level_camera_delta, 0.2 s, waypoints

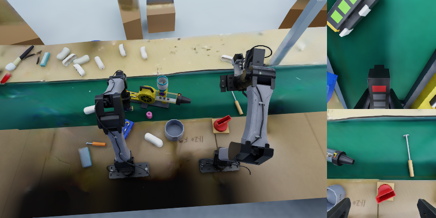R 291 671 489, -4 86 50, 100 1 5, 92. L -234 948 532, -1 100 -2, -5 2 100, 23. Camera 982, -2 88 48, 100 2 0

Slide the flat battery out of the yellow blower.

R500500500 L500522508504499499489
